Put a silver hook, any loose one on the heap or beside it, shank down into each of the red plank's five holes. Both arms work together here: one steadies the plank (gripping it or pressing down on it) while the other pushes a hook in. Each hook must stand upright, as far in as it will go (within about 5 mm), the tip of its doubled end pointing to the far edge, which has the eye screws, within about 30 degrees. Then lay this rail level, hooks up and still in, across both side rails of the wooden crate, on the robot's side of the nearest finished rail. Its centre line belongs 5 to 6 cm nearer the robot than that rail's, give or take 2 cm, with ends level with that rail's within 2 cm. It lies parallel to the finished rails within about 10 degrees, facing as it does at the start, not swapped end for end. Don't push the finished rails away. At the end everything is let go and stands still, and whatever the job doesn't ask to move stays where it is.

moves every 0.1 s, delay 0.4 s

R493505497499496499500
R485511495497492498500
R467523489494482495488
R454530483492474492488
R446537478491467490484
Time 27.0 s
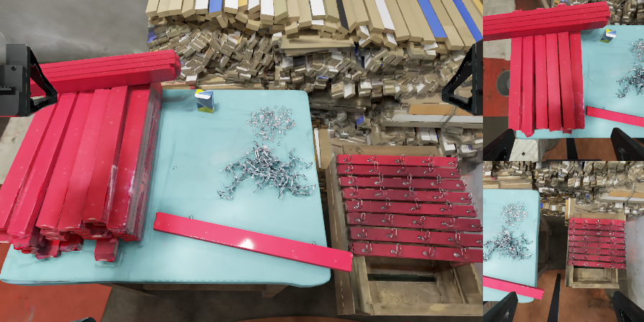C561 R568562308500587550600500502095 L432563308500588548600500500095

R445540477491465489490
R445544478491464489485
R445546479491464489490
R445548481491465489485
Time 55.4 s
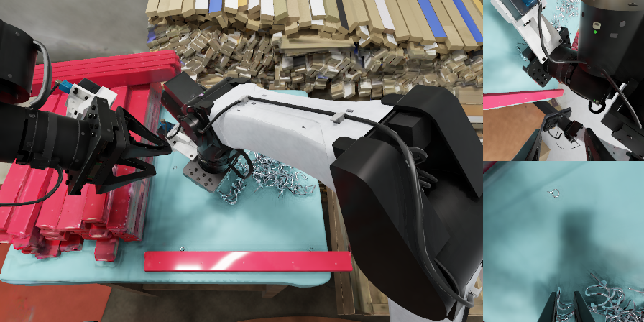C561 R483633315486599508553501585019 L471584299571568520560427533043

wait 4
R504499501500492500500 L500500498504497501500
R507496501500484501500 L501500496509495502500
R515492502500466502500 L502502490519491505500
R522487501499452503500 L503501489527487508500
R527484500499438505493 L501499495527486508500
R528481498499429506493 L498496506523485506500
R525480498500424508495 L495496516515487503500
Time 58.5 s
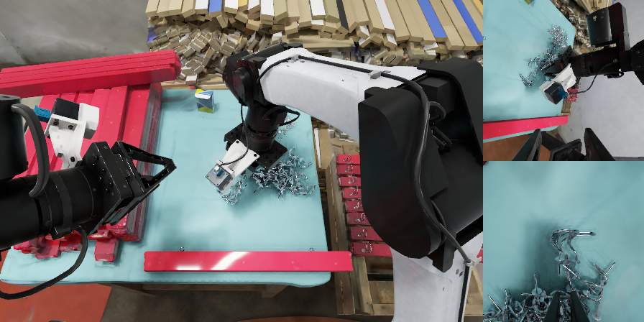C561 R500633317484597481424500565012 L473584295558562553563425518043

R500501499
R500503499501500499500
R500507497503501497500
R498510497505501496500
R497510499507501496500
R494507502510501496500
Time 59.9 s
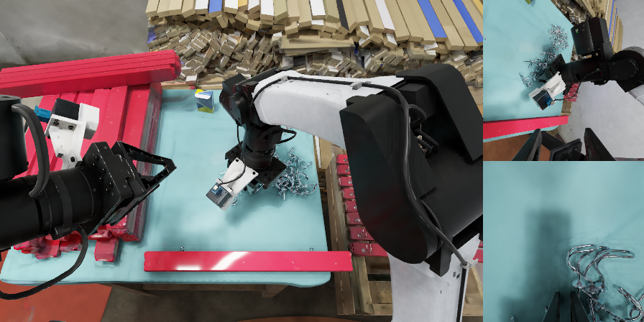C561 R502640312490597480426506566012 L473585294558562553563425518043

R497495503
R499498500
hold
hold
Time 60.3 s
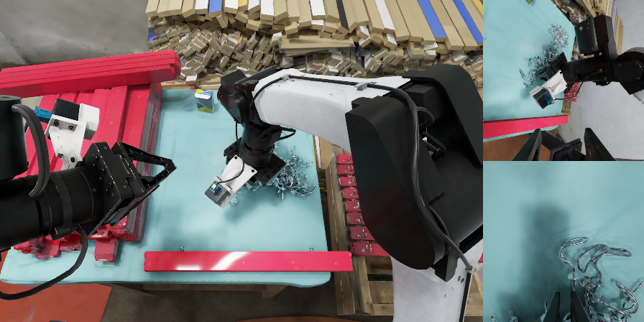C561 R501638315490599487426501567012 L473585294558562553563425518043

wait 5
R499501498
R498502498
R497504497
R497506497
R497509497
R498512498
R498512499
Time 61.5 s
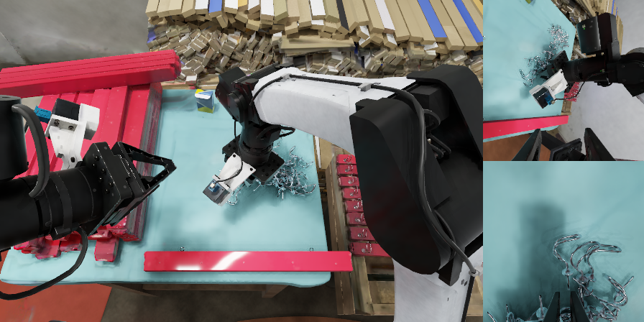C561 R500638315490599488425500567012 L473585294558562553564425518043

R498511500
R499510500
R499510499
R499510499
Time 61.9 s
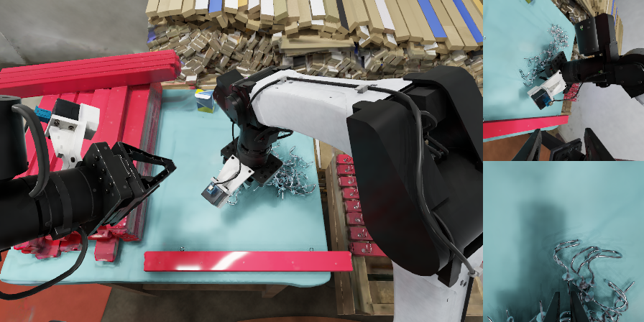C561 R500638314490599488425501567012 L473585294558562553564425518043

R499509499
R500509499
R500507498
R500504499
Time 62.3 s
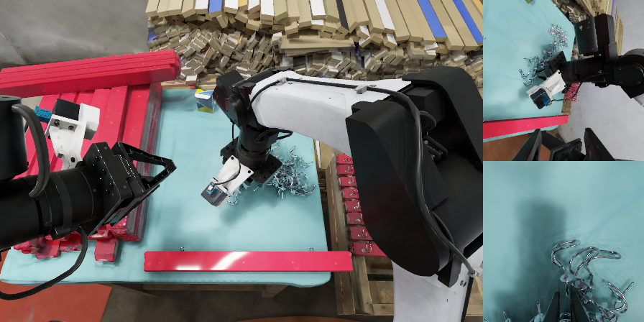C561 R500639315489599489425500567012 L473585294558562553564425518043

R500502499
R500502499
R500502499
R500502499
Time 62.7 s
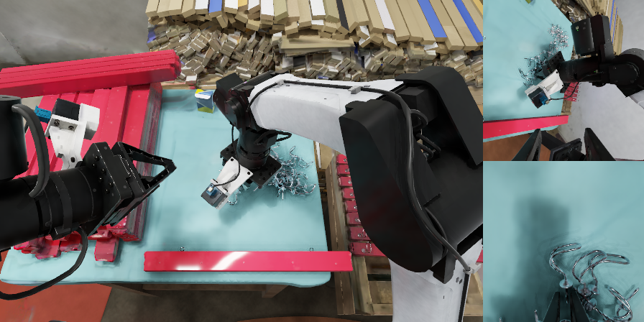C561 R499640314490599488426500567012 L473585294558562553564425518043

R500502499
R500502499
R500502499
R500502499
R500502499
R500502499
R500502499
R500502499
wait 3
R500502499500500500495
R500502499500500500495
R500502500500500500491
R499502501501500500495
R498502502
R499502503
R499502502
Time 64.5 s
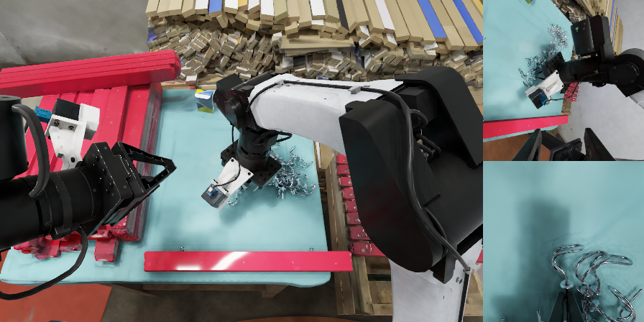C561 R500640314490599487426502567001 L473585294558562553564425518043

R499502502
R499499502
R499496501
R499491500
R499487499
R499484499
R499480498
R499480498
R499479498
R500479500
R501479502
R501480502
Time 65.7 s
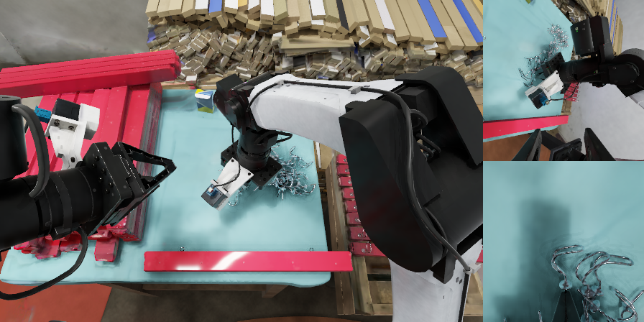C561 R500640313490599486426502567001 L473585294558562553564425518043

R500480502
R500480503
R499482505503500502500
R498486506503500502500
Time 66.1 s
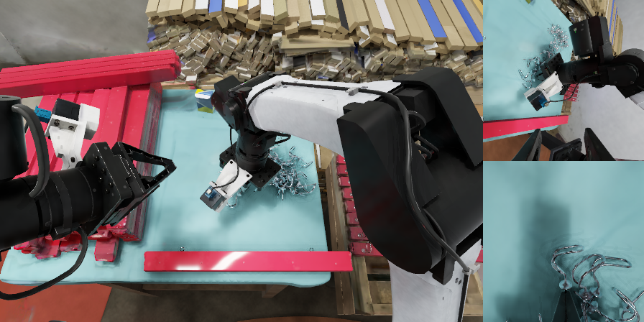C561 R500640312491598485426503567001 L473585294558562553564425518043

R499493505
R500498504
R500500503
R500500503
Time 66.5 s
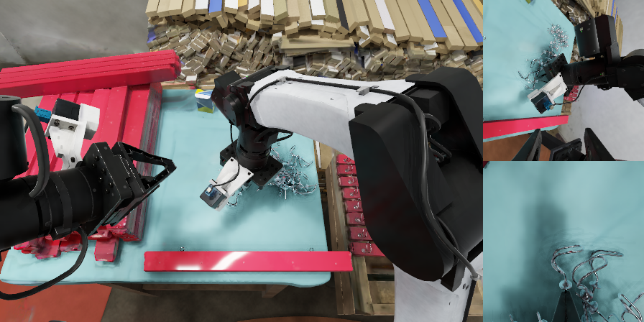C561 R500636312490599486426502567001 L473585294558562553564425518043

R500500502
R499500502
R499500502
R499500502
R499500502
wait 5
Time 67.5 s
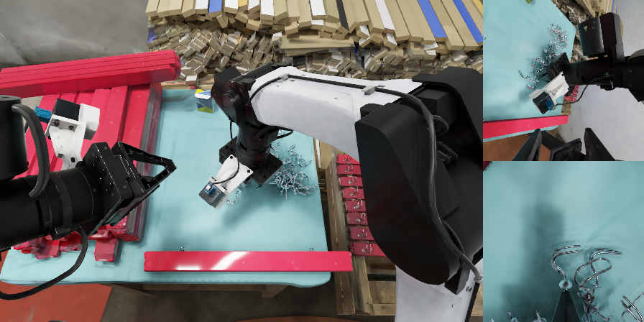C561 R499635313490599487426501567001 L473585294558562553564425518043

hold
R500502500
R500503500
R500506500
R500509500
R501512500
R502516500
R503518498
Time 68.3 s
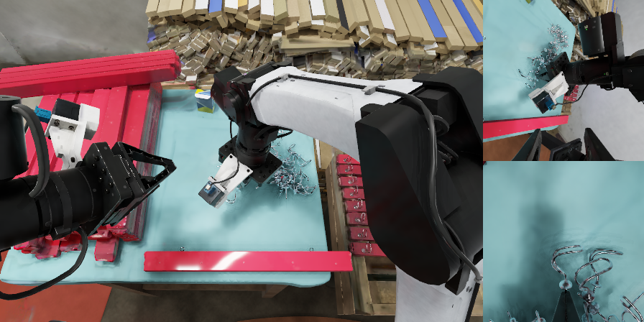C561 R499635313489599488426500567001 L473585294558562553564425518043

R503520497497500498500
R505521495496500497500
R506521493495500497500
R507521492495500496514
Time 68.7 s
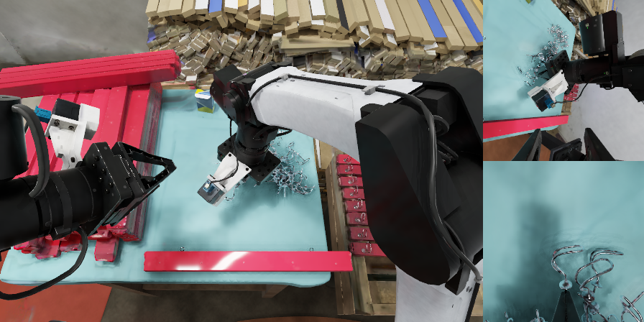C561 R498636315487599491425497567001 L473585294558562553564425518043

R508521491494500496511
R508521490494500496508
R508521490494500496500
R508521489494500495500
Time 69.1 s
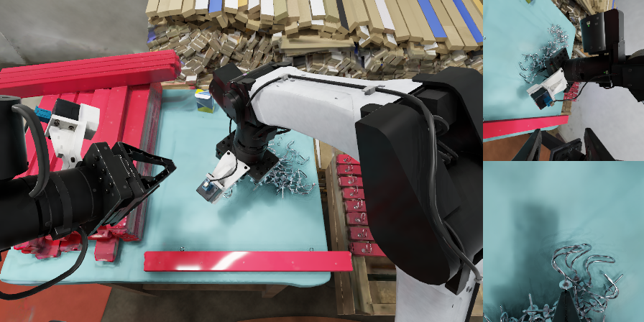C561 R497636316486599493425494566003 L473585294558562553564425518043

R507519491494500496500
R506513494496500497500
R504505497
R503504497
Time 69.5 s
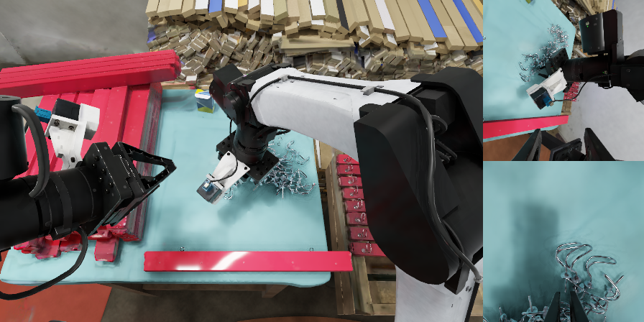C561 R498637315487599491425496566011 L473585294558562553564425518043

R502504496
R501503494
R499503492
R497503490
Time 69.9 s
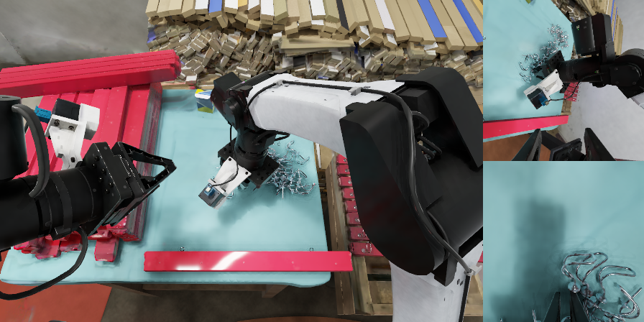C561 R498640314488599489425499566011 L473585294558562553564425518043

R497503489
R496503488
R496503488
R497503489
R498503490
R498503490
R498503491
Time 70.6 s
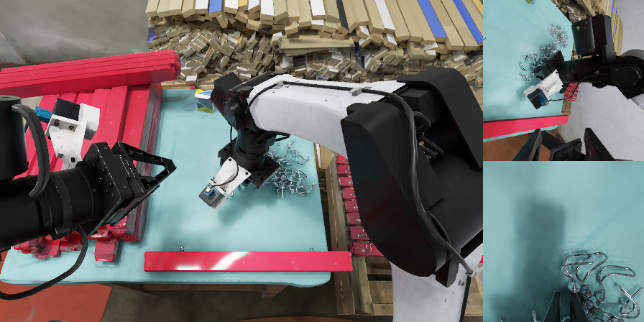C561 R498640314488599489426498567011 L473585294558562553564425518043

R498503491
R498503490
R498503490
R498503491
R498503491
R498503490
R498503490
R498503491
R498503491
R498503490
R498503490
R498503491
R498503490
R498503491
R498503492
R499503494
R499502496
R499502497
R499502498
R499501498
hold
R499498498
R499496498
R499491498
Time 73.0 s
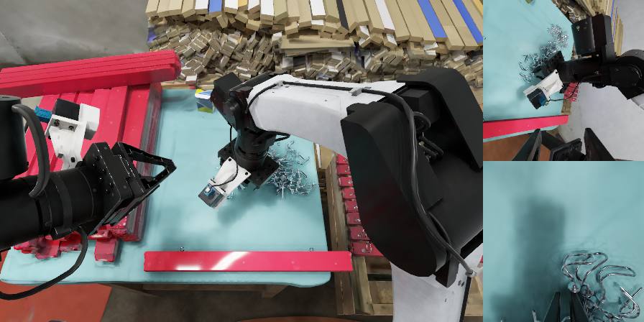C561 R498640314488599489426499567011 L473585294558562553564425518043

R499486498
R498480498
R496476501
R495476502
R495478502
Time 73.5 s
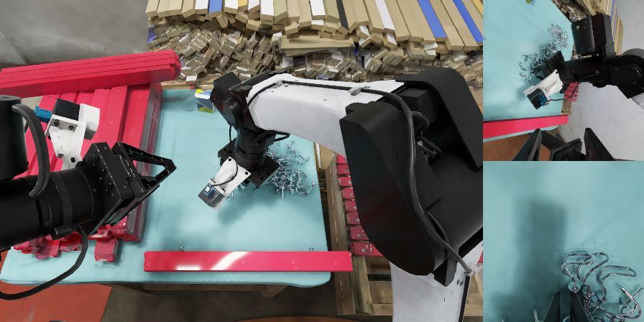C561 R499640313490599487426501567011 L473585294558562553564425518043

R495481502
R494482503503500501500
R493482504503500502500
R493482505504500502500
